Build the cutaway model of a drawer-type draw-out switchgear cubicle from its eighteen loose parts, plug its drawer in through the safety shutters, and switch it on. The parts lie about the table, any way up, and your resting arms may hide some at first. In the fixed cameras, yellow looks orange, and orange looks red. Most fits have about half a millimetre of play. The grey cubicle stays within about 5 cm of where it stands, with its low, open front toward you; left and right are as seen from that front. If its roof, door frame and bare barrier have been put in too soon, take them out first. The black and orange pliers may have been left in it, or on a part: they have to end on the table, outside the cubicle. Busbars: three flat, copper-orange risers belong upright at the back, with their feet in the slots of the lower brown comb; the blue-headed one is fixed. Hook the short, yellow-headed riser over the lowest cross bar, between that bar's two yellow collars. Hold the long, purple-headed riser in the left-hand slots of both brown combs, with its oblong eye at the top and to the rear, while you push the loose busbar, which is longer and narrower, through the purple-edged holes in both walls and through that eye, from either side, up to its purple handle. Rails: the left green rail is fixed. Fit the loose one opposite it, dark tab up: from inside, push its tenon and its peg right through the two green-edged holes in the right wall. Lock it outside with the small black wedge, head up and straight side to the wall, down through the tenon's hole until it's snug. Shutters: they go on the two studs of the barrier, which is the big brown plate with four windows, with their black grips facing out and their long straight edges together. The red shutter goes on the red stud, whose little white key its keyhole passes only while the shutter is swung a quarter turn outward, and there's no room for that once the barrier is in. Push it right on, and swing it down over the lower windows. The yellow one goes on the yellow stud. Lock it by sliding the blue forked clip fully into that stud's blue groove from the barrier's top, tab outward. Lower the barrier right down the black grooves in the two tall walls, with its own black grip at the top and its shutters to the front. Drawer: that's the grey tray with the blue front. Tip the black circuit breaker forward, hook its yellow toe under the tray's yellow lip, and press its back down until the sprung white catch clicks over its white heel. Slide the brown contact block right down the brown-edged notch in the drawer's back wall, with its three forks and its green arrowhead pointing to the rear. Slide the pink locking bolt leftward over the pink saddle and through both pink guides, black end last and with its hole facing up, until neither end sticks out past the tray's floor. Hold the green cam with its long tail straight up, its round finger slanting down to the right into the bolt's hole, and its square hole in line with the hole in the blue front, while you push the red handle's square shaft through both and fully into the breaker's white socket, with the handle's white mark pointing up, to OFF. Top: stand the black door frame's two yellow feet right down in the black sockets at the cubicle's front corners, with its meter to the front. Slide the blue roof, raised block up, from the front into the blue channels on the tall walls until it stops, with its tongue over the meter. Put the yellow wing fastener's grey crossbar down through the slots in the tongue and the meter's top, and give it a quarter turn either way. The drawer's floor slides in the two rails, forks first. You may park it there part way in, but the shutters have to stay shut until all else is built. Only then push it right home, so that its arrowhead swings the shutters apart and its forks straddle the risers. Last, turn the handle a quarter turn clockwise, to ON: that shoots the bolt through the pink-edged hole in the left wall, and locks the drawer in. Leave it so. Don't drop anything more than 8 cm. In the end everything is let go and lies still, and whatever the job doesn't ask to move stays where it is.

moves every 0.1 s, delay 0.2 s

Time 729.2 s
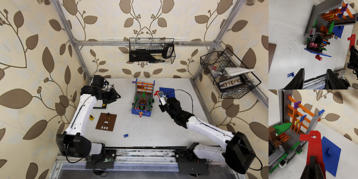C552 R548674365483544588586463534007 L467661355549580534579443521041

R458466510514492505493 L502494507495487503500
R459465508515492505493 L502494508495486503500
R457465506515492505493 L503495507495484503500
R447466504515490505493 L506493508495483502500
